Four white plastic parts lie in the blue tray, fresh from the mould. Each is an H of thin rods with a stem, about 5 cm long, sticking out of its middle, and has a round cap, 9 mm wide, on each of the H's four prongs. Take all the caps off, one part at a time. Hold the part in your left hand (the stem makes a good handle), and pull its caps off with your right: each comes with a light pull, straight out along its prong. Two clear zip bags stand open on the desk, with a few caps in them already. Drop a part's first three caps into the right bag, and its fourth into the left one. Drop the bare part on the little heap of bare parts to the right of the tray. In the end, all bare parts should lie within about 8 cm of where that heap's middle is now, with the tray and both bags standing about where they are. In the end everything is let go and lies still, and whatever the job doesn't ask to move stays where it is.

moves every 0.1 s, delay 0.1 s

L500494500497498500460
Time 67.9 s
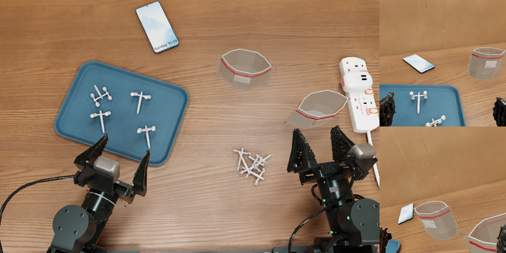C572 R567675302483500598593533517086 L473679295538507592593496463086

L500489501494497500460
L500488503490493499460
L499486506490490497478
L498503510487487497490
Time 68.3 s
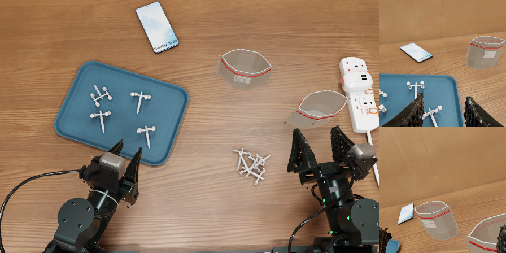C572 R567675302483500598593533517086 L476681295538519591593494463030

L496519513486484497500
L495516511490485497500
L495517512490484497500
L496522513488482498500
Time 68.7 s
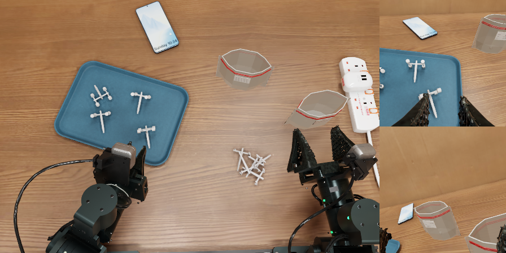C572 R567675302483500598593533517086 L477691298528537589596490474025

L499529514485481500500
L499526515486480500500
L500518517489479500500
L502513518492480500500
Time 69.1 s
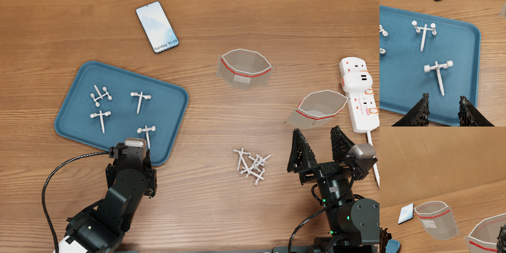C572 R567675302483500598593533517086 L478706299513557581599494489025

L503507516496483499500
L503502516499486498500
L504500515501488498500
L505500514501489498500
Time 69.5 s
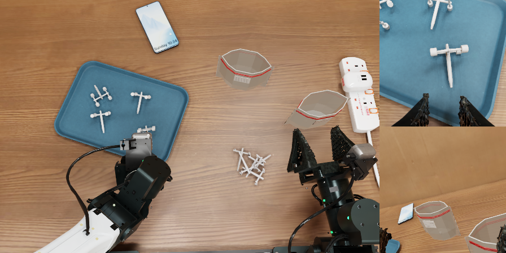C572 R567675302483500598593533517086 L477715301498568573600499504025

L505499513501491499500
L505496513502492498500
L504496512503493499500
L504496511502494499500
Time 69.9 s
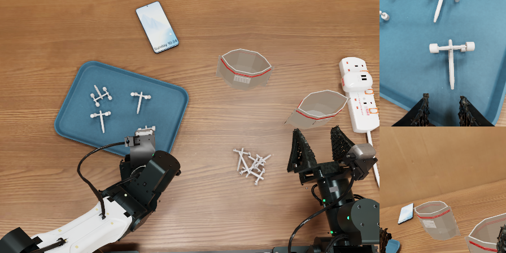C572 R567675302483500598593533517086 L478718303492571570600501510025

L505497511502494499500
L506496512502494499500
L504495510503495499500
L503493509503496499500
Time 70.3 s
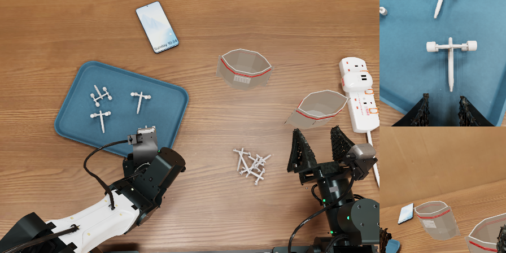C572 R567675302483500598593533517086 L478720304489573568599503513025

L503492508504496499500
L503491508504497499500
L503491508504497499500
L503491508504497499500
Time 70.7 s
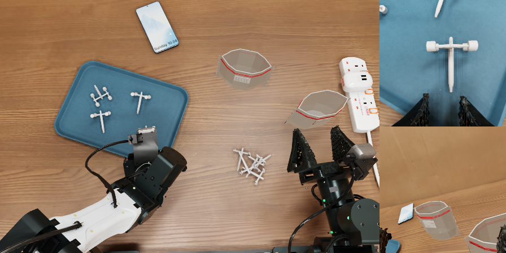C572 R567675302483500598593533517086 L478720304489572568599502514025

L502493506503498499500
L501496503
L500498501
hold
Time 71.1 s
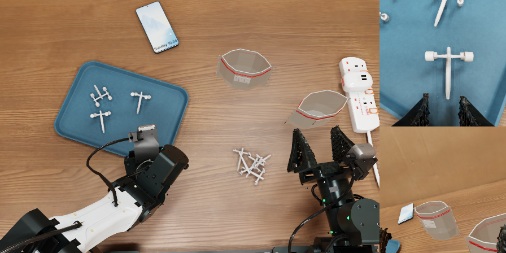C572 R567675302483500598593533516086 L479719306488570570599501516025

hold
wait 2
L500505506
L499509510502500499500
L499512511
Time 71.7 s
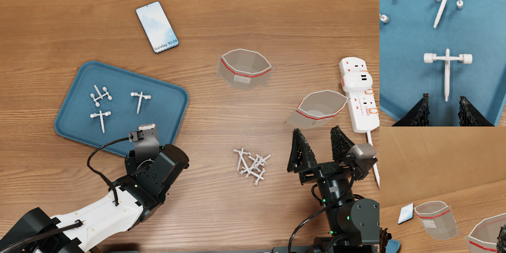C572 R567675302483500598593533516086 L480719307489570571599500516025

L496512506
L494513503498502502500
L495511504499502502500
L494512503498502502500
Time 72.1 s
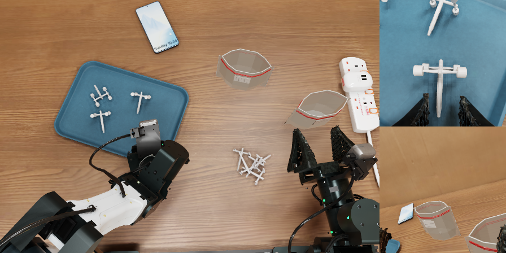C572 R567675302483500598593533516086 L480720311489567573599497517025

L494513502497502502500
L494512503497502502500
L495511503497502501500
L497509501498502501500
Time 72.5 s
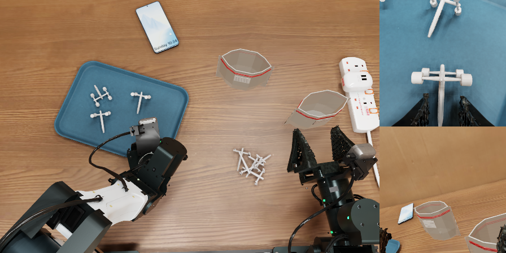C572 R567675302483500598593533516086 L479723312488568573599499517025

L498506501
L498504500
L498504499
L498504499
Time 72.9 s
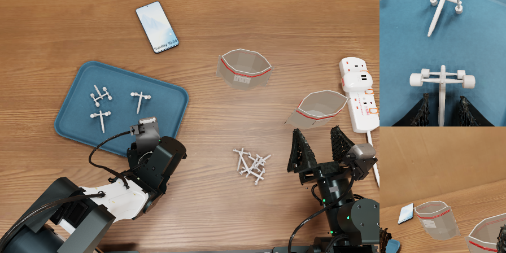C572 R567675302483500598593533516086 L479724312488568573599499517025

L498504499
L497504499
L498504498
L498503497
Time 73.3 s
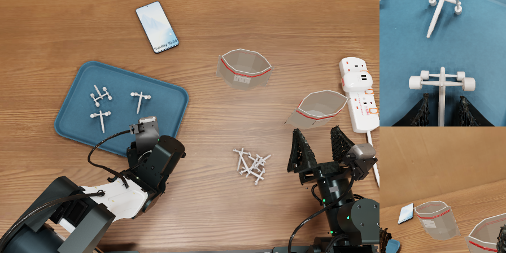C572 R567675302483500598593533516086 L479724313489568573599499516025

L498503497
L498503497
L498502498
L498501499
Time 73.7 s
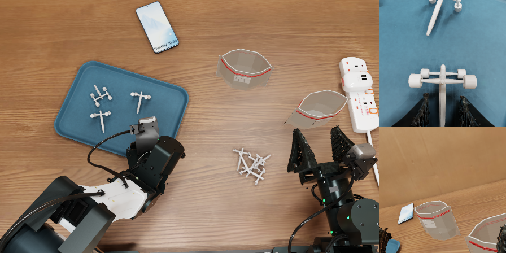C572 R567675302483500598593533516086 L479724312489569572599499515025

hold
hold
hold
hold
L500500500500500500476
